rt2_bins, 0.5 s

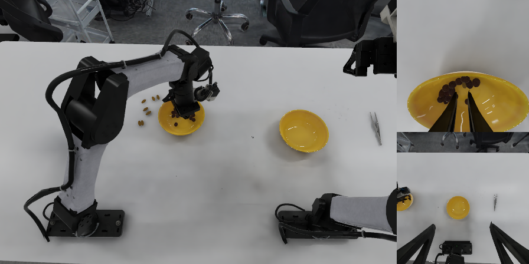R 276 -356 322, 47 1 -88, 0 -100 -1, 92. L 343 53 33, 1 0 -100, -91 -42 -1, 16. Camera -81 2 715, 46 1 -89, 1 -100 -1

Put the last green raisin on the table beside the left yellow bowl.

0 128 128 128 128 128 128 0 128 127 118 130 131 108 213
